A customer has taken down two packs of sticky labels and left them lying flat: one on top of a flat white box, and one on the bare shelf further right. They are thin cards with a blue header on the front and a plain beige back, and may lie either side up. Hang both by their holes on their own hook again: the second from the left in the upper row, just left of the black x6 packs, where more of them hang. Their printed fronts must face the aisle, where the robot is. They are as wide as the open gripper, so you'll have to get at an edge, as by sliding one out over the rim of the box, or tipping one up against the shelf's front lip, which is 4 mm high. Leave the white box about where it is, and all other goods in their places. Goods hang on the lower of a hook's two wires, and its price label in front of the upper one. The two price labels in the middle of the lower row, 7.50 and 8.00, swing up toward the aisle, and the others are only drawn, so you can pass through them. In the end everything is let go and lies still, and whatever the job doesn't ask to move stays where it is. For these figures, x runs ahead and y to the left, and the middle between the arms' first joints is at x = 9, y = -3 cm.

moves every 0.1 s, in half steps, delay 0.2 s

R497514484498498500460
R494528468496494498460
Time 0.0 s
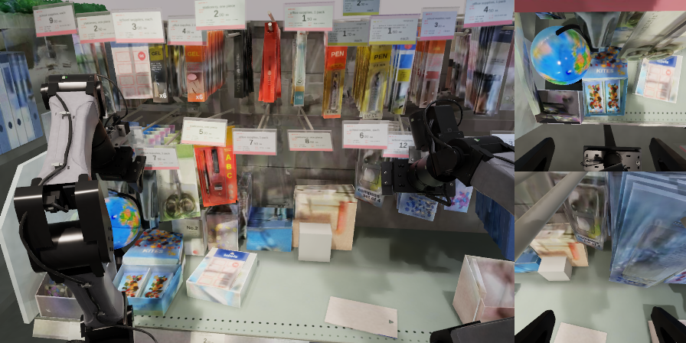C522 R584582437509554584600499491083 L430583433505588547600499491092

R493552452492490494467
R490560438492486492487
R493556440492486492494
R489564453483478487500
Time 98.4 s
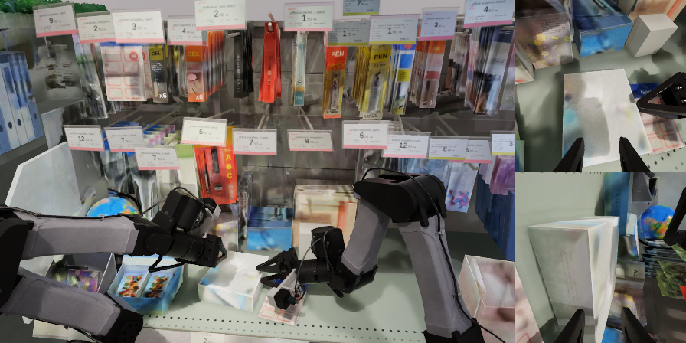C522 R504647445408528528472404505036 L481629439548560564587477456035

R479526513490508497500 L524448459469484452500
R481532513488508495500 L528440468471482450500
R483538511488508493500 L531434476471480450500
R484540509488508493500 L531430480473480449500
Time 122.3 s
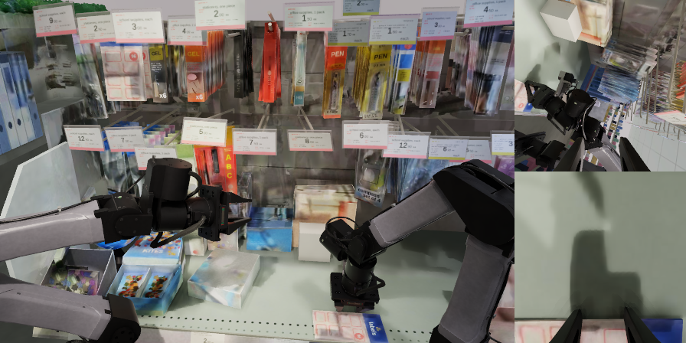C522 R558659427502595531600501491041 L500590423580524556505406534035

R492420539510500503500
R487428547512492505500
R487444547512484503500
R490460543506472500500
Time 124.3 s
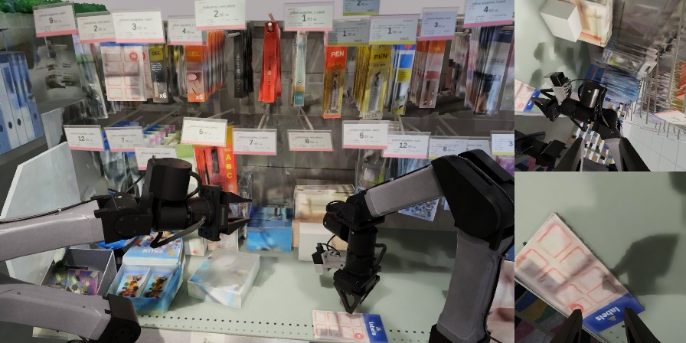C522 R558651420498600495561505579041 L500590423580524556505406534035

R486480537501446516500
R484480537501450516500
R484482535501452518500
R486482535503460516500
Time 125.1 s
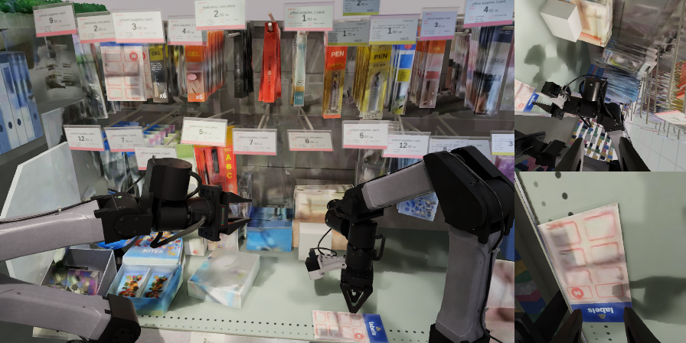C522 R557650418493599484525517595041 L500590423580524556505406534035

R488486541509494510500
R490488541511498509500
R490488543510500507500
R491488545510500507500
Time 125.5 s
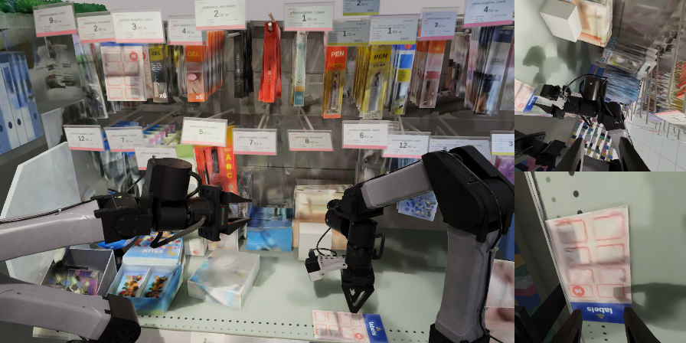C522 R557649418493598482519519596041 L500590423580524556505406534035

R490490539510500507500
R493496524506500506500
R495500512
R495500512
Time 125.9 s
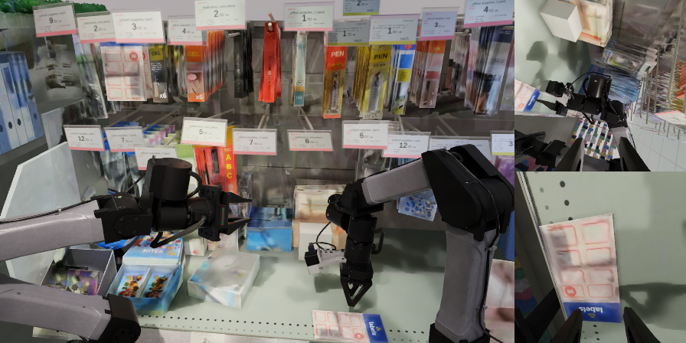C522 R556648422490598485519517597041 L500590423580524556505406534035

R495500510
R497500510
R496500508
R498500506
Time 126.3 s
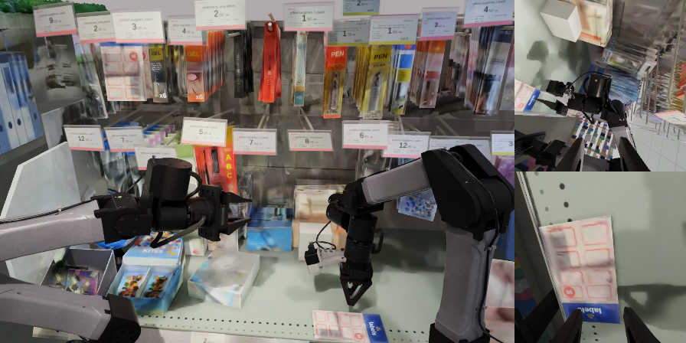C522 R556648423489598486519516597041 L500590423580524556505406534035

hold
hold
hold
hold
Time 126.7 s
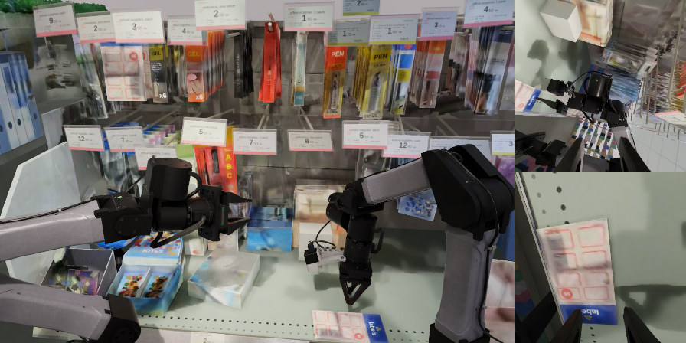C522 R556648423489599487519515597041 L500590423580524556505406534035

hold
R502514500
R502532500
R502546500
R506556492
R507558488
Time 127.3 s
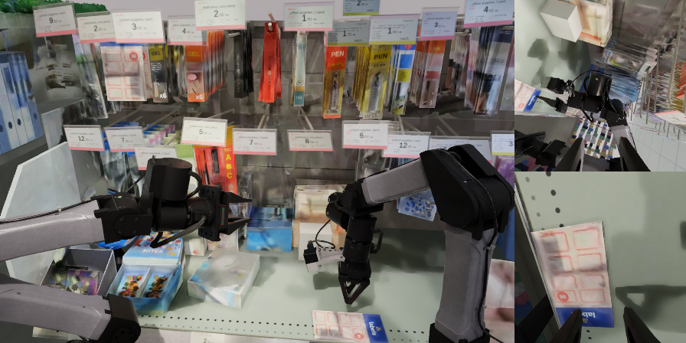C522 R555650425488599488519514597041 L500590423580524556505406534035

R507556488
R505548490
R505544488
R505534486
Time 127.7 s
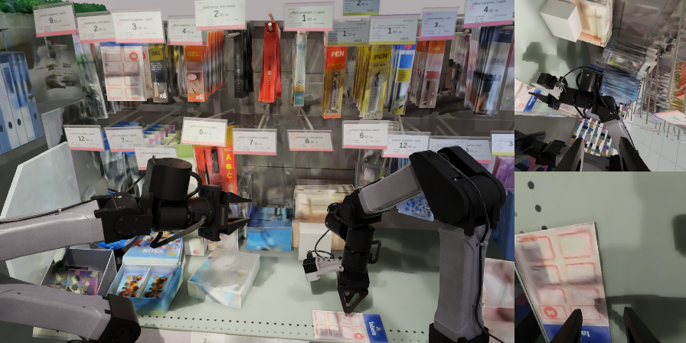C522 R556657425489599488519514597041 L500590423580524556505406534035

R505530484
R504524470
R504520458
R506516458
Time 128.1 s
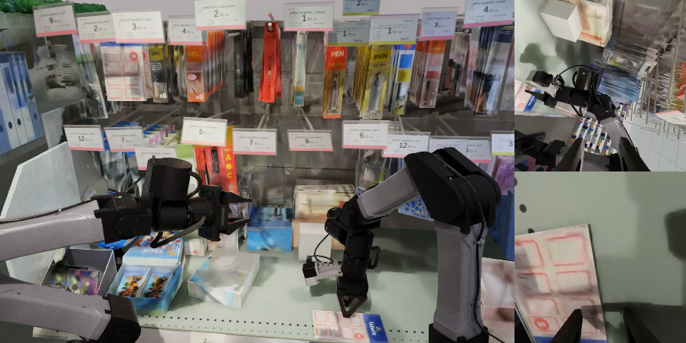C522 R555659425488599488519514597041 L500590423580524556505406534035

R505514452494500496500
R505514446492500494500
R505512440492500494500
R505510442490500495500
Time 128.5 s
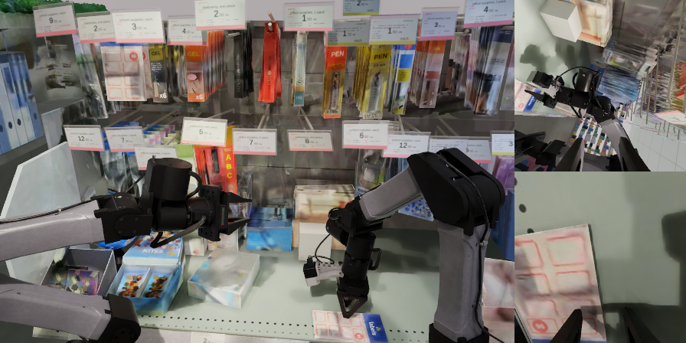C522 R555659425487599492519511598041 L500590423580524556505406534035

R507514440488502495500
R509512439488502495500
R508512435488502495500
R508514431486502495500
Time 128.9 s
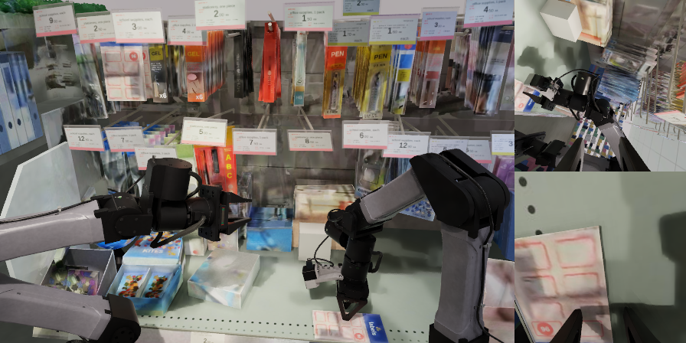C522 R555660424487599493519509598041 L500590423580524556505406534035

R508512437486502495500
R511512443486502495500
R511512447486502493500
R511510449486502493500
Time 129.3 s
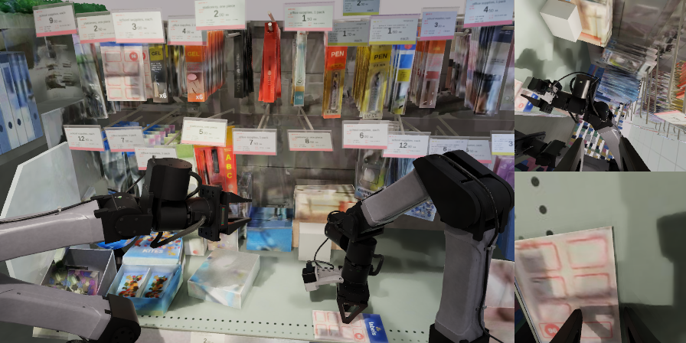C522 R554660422487599493518509598041 L500590423580524556505406534035

R513510449486502493500
R513510449486500493500
R500500500500500500500
R500500500
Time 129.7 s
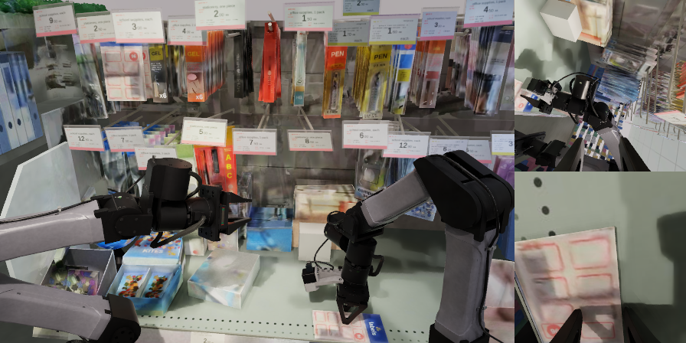C522 R554660420487599494519509598041 L500590423580524556505406534035

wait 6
R500500492496500498500
R499500486492500496500
R499500480488500495500
R499500476486500495500
R499500476486500495500
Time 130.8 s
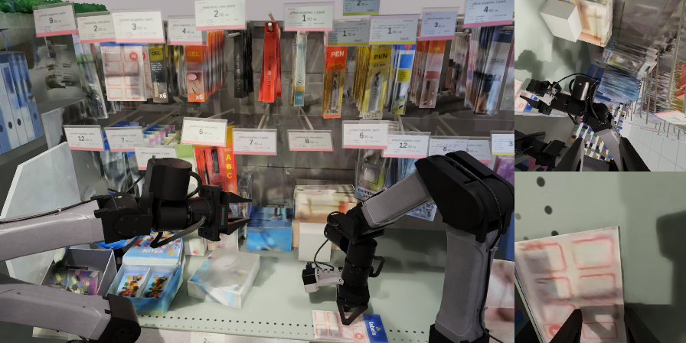C522 R554660420487599494519508598041 L500590423580524556505406534035

R499500478486498495500
R499500476486498497500
R499500476486498497500
R499500476486498497500
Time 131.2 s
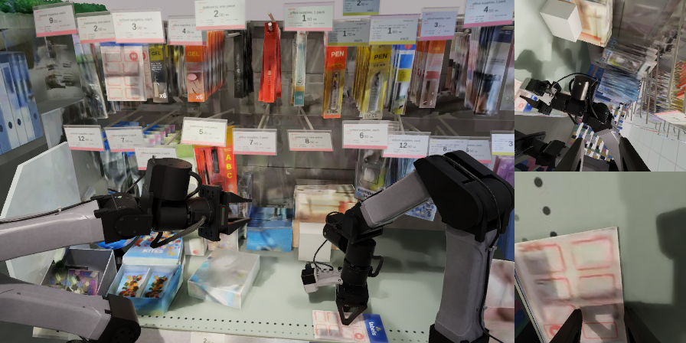C522 R554660420488599493520509598041 L500590423580524556505406534035

R499500478486498497500
R499500478486498497500
R499500476488498497500
R499500476488498499500
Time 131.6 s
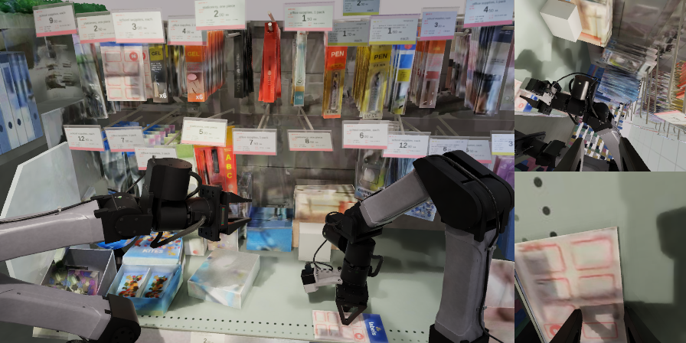C522 R554660420488599493520509598041 L500590423580524556505406534035

R499500476488498499500
R499496476488498497500
R499490476488498495500
R499486476485498489500
R499482476483498481500
R501480476483500477500
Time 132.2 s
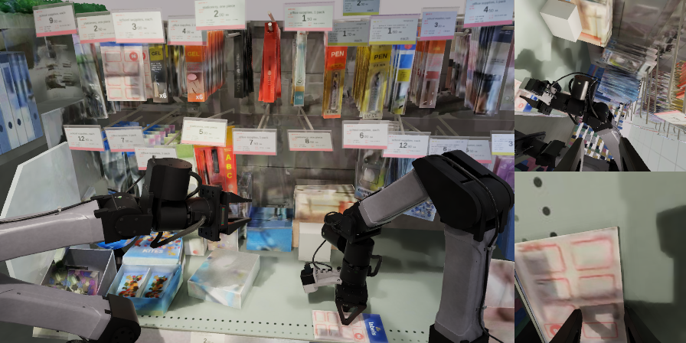C522 R554659420490599493520509598041 L500590423580524556505406534035

R505478474482500473500
R508478471484502471500
R510476471484502469500
R512476469484500469500
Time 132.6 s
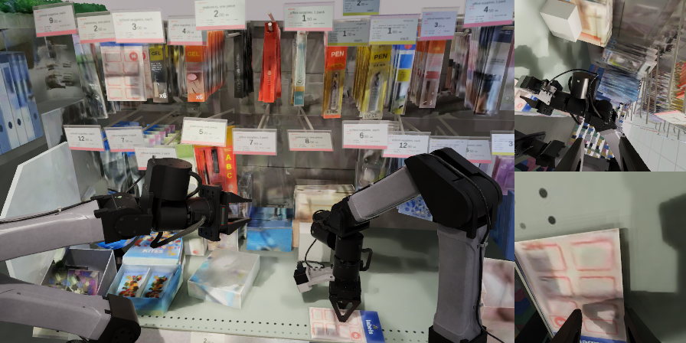C522 R552657421500600490520510597041 L500590423580524556505406534035

R514474467484500469500
R516474465486494467500
R518472463486488467500
R520472463486482471500
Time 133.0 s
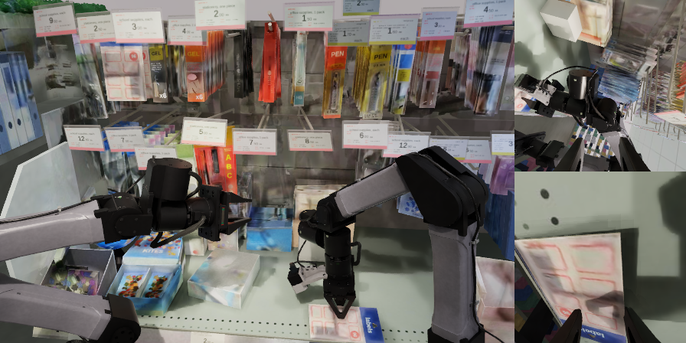C522 R551654420512599489520508598041 L500590423580524556505406534035

R520472461485480477500
R520472459485478483500
R522472457485476487500
R519474453483480489500
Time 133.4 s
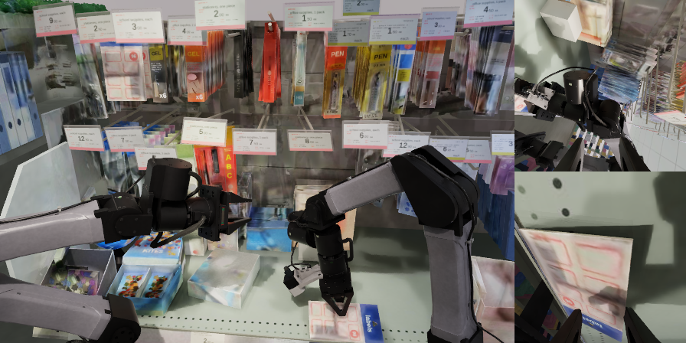C522 R551651419523597492514505599041 L500590423580524556505406534035

R519474449484484493500
R517472445482490497500
R517474441482492503500
R517478439482494509500
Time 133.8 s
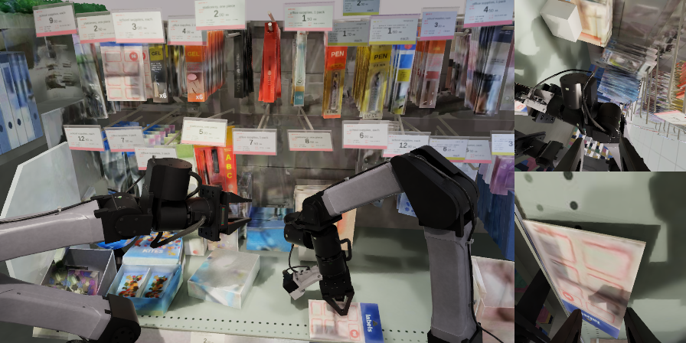C522 R551650418526597495508503600041 L500590423580524556505406534035

R516482437483496515500
R514488437485500519500
R512492437485500521500
R510496437485502521500
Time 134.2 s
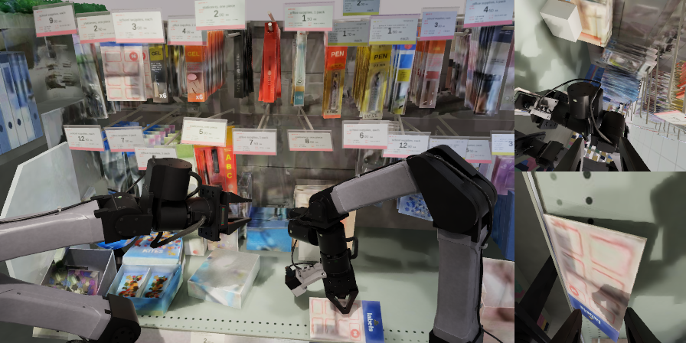C522 R552646416519598499507500600041 L500590423580524556505406534035

R509500439485504523500
R502494462497506524500
R488480495516508531500
R483478515521506525500
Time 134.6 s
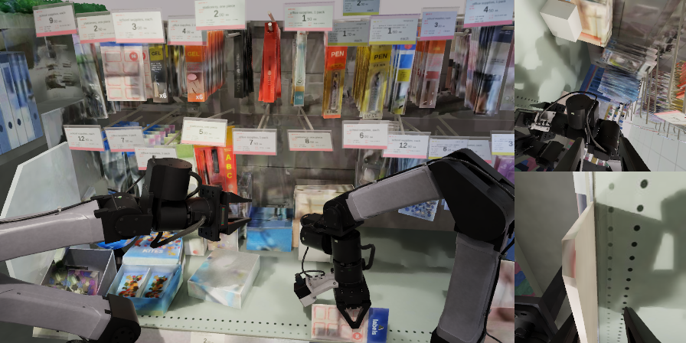C522 R555648403512598487508512599041 L500590423580524556505406534035

R480484529521504519500
R478490537519504515500
R480492539519504513500
R480492539519504513500
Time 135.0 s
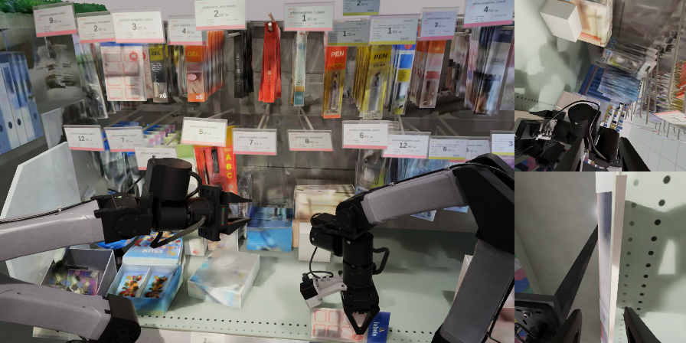C522 R555646400506599488509512599041 L500590423580524556505406534035

R482492539521502513500
R484492537519502511500
R488492531516502507500
R495496522510502503500
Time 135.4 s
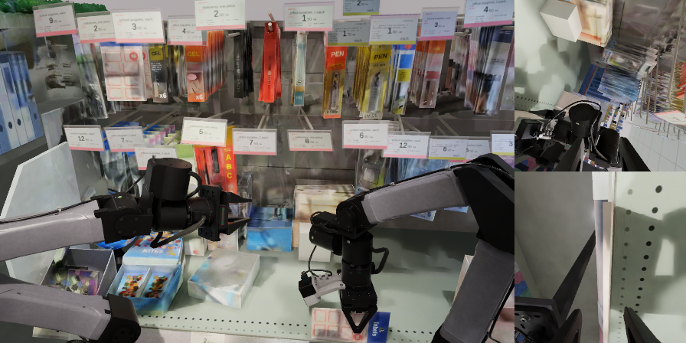C522 R553646402502600492509508599041 L500590423580524556505406534035

R499498514506500500500
R501498510
R502498506
R502498504
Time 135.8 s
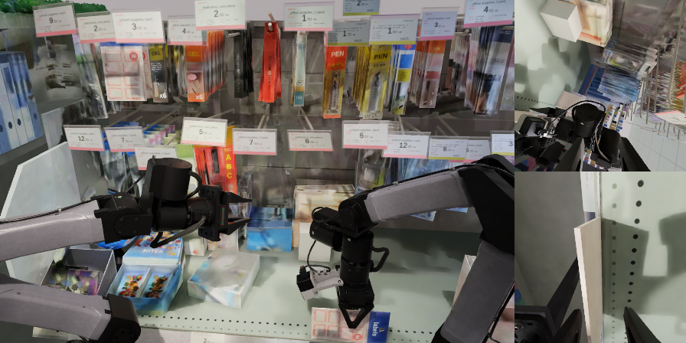C522 R552646404500600495510505599041 L500590423580524556505406534035

hold
hold
hold
hold
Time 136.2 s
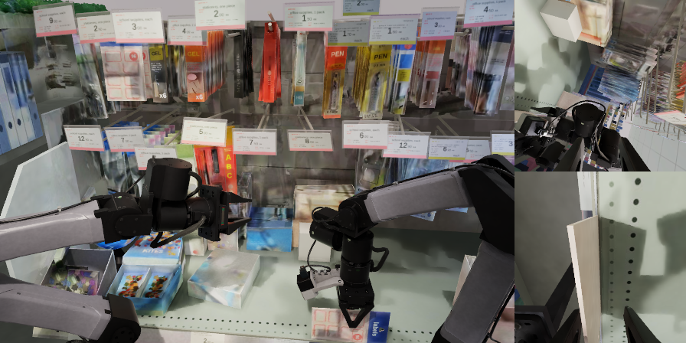C522 R552646405501600496510504599041 L500590423580524556505406534035

R498496502500500500460
R498496502500500502460
R498492504500500502482
R500492504
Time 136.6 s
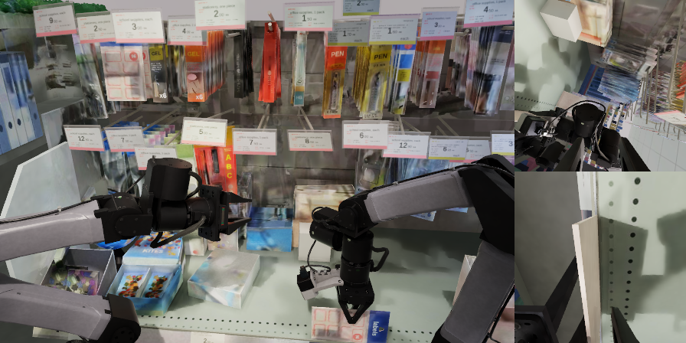C522 R552645405500600495510504599003 L500590423580524556505406534035

R498484506
R498478508
R499460510
R502444506
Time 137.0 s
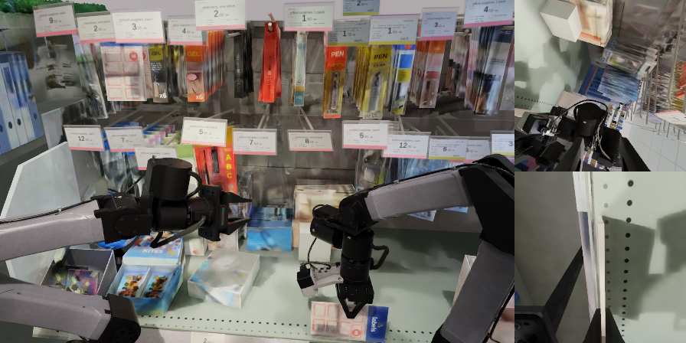C522 R551643408498600498511502599003 L500590423580524556505406534035

R495440512504490500499
R489446519512482503499
R481472521522476507499
R471490526531472510499
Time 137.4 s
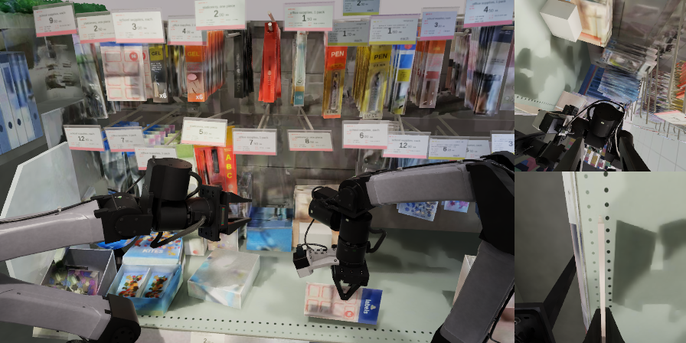C522 R549635412495600503510498599003 L500590423580524556505406534035

R458498534539470516499
R446506539543470518499
R440504541547470519499
R437498546549470521499
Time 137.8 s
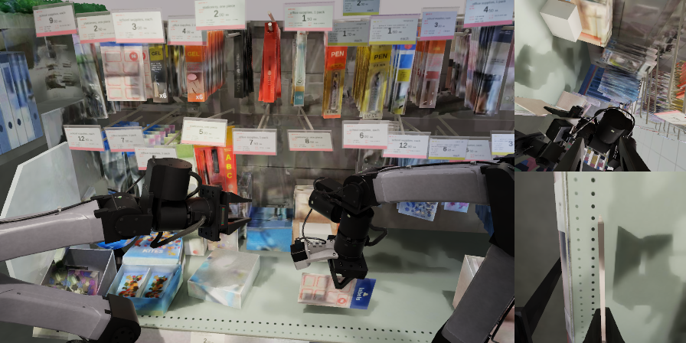C522 R546634416489598517500483599002 L500590423580524556505406534035

R433486548551472523499
R431478548554474525499
R430470544556474527499
R432462540558476527499
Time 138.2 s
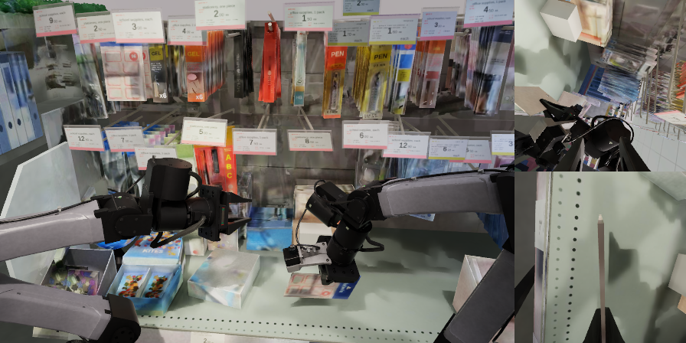C522 R538634421478591534490463592002 L500590423580524556505406534035

R432452536558478529499
R432444534560480529499
R436436530560482531499
R439428526560482533499
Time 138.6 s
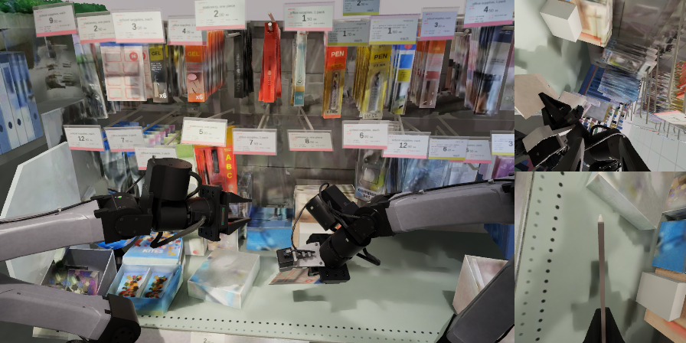C522 R531630425465578551486441580002 L500590423580524556505406534035

R443418521560484535499
R447410517560486535499
R455410511558488535499
R462410506554492535499
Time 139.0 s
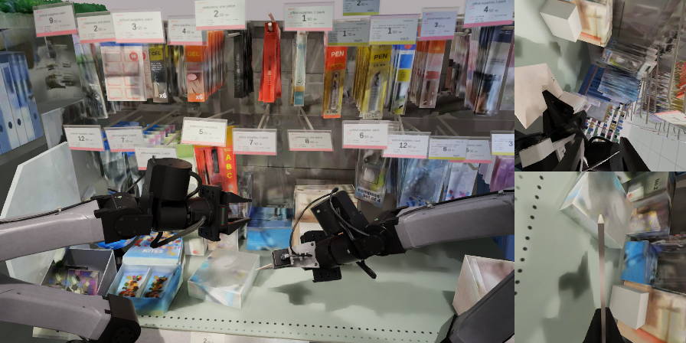C522 R525624427452560564487423563002 L500590423580524556505406534035

R470418502548494531499
R476422499542496530499
R482432499534496526499
R486442499527498522499
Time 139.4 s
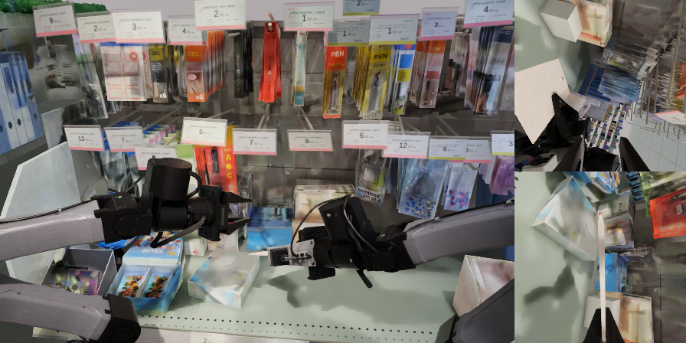C522 R521616427444542572494411546002 L500590423580524556505406534035

R488454497521498519499
R490464495517498515499
R492472494513498513499
R492474494511498511499
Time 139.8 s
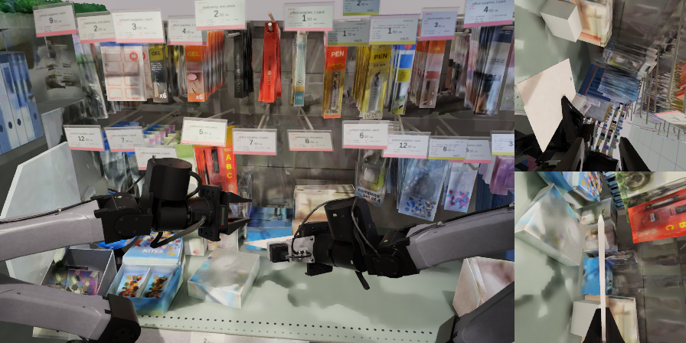C522 R521612427442533575498408540002 L500590423580524556505406534035

R492476494511498511499
R492476494511498511499
R494478496509498510499
R496480500506498508499
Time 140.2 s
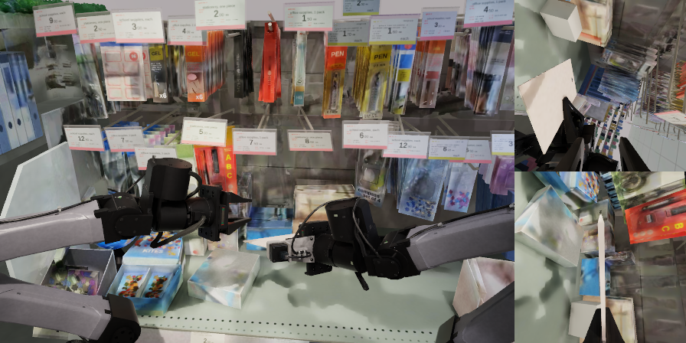C522 R520612427442531575499407538002 L500590423580524556505406534035

R496484500504500508499
R498492500
hold
hold
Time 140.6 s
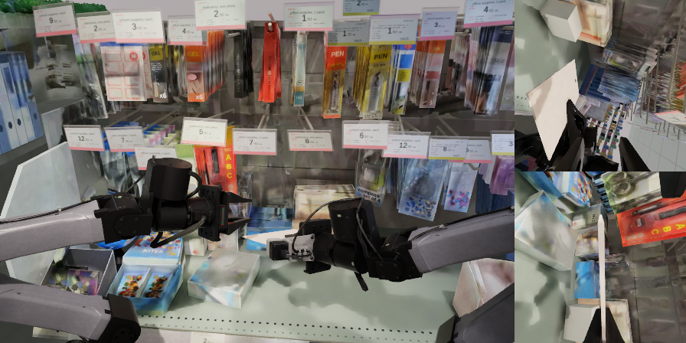C522 R520609427440527576502406535002 L500590423580524556505406534035

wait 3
L498516492
L497532484500500498500
L495556474502500496500
L492566470
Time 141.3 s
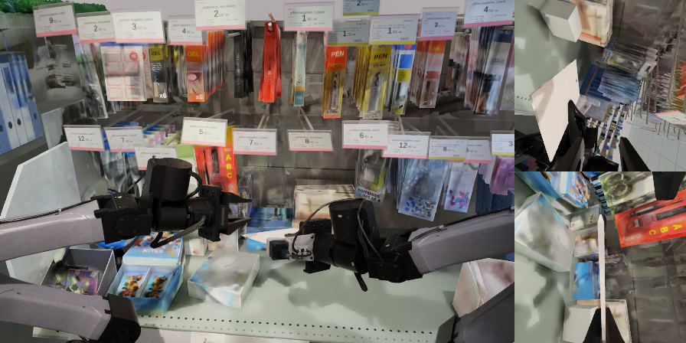C522 R520609427440526576502406534002 L500593422580525555506406534035

L491538484504496492500
L502522502503494490500
L513516513503492490500
L519526513502494492500
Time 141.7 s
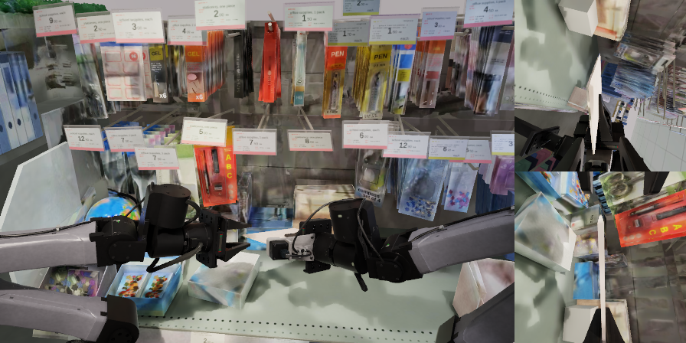C522 R520609427440526576502406534002 L499601417582524553506406533035

L523522515502496496500
L523508515502496494500
L519498515502496492500
L517498515502496494500
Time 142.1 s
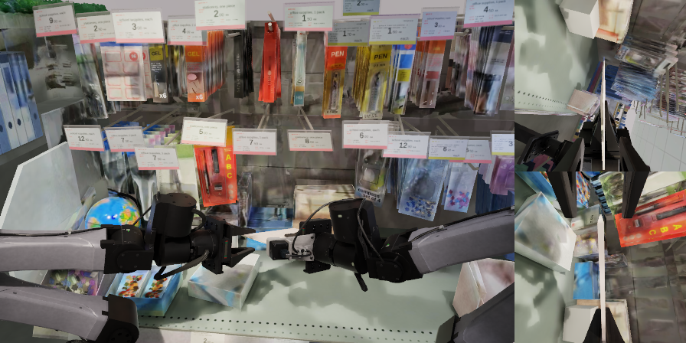C522 R520609427440526576502406534002 L503606419581524553506406533035

L511500513502498494500
L511504513
L511504513
L513506509
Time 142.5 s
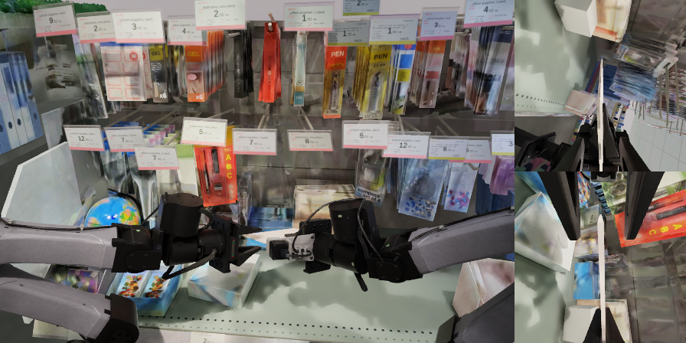C522 R520609427440526576503406535002 L505605421581522554504406533035

L510506505
L504504504
hold
hold
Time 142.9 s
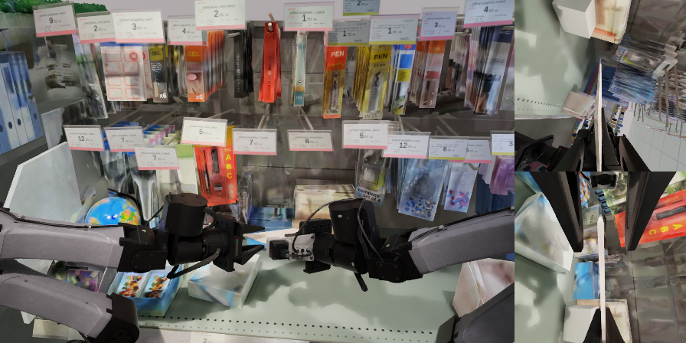C522 R520609427440526576503406535002 L506606421581522554504406533035

L500504502
L500506502
L500506502
L500506500
